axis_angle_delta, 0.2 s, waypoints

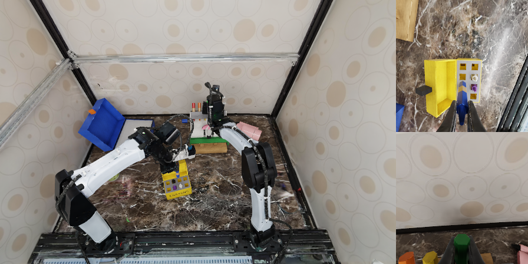R 598 -138 270, 96 -1 -27, -3 -100 -9, 15. L 250 32 206, 8 -32 -94, -97 -25 0, 13. Camera -127 -55 897, 64 -1 -77, -1 -100 0

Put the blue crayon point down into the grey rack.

right position: 0.3 0.5 -0.9; rotation: -0.53 0.75 0.40 9.8; gripper: 0.0
left position: 0.0 0.0 0.5; rotation: -0.84 -0.50 -0.23 0.8; gripper: 0.5
